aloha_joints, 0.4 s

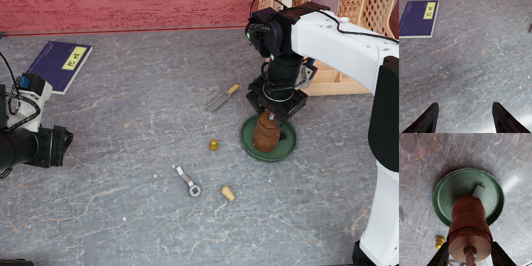R joints 22 110 90 -70 0 72, 332 -172 101, -1 -1 -100, -76 -65 1, 47. L joints -6 50 40 -36 6 6, 264 261 164, 67 -18 -72, -25 -97 0, 64. Camera -117 4 714, 56 -3 -83, -5 -100 0
[-0.107, 0.865, 0.693, -0.636, 0.101, 0.105, 0.69, 0.377, 1.927, 1.568, -1.228, -0.004, 1.249, 0.50]

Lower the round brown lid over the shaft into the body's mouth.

[-0.339, 1.010, 0.830, -0.786, -0.094, -0.235, 0.57, 0.378, 1.922, 1.577, -1.242, -0.004, 1.249, 0.62]
